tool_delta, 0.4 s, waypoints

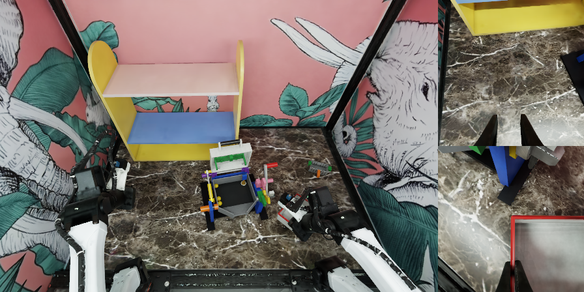R 255 774 284, -30 90 31, 74 1 67, 4. L -301 655 348, 6 77 64, 100 0 -10, 24. Camera 878, 0 77 64, 100 0 0

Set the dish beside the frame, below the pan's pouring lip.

R483445519509493482496 L500500500499499501500
